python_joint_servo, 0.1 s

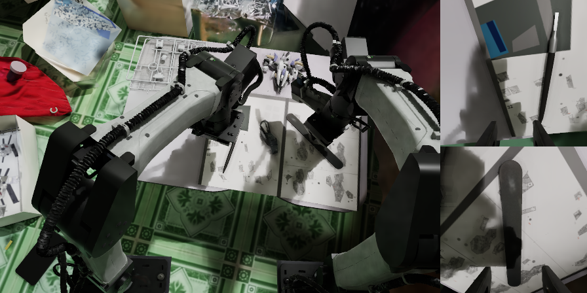R joints 1 103 72 -59 -1 -41, 319 -215 56, 0 2 -100, 66 -75 -1, 48. L joints -34 111 85 -64 -2 -16, 301 26 67, 1 2 -100, -31 -95 -2, 34. Camera 57 -1 716, 32 2 -95, 3 -100 -1
right.servo_j([0.013, 1.791, 1.255, -1.037, -0.014, -0.709])
right.gripper.move(0.048)
left.servo_j([-0.588, 1.931, 1.481, -1.124, -0.026, -0.276])
left.gripper.move(0.034)

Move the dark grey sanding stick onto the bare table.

right.servo_j([0.029, 1.824, 1.229, -0.987, 0.002, -0.711])
left.servo_j([-0.639, 2.016, 1.520, -1.079, -0.006, -0.352])
left.gripper.move(0.032)
